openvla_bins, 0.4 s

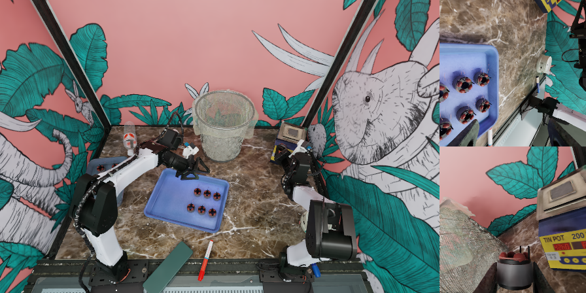R 275 12 924, -7 -61 79, 72 52 46, 34. L -74 113 844, 76 44 47, 64 -42 -64, 70. Camera 900, 4 -63 -77

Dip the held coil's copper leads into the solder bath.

98 151 117 142 122 93 63 128 128 128 128 128 128 197
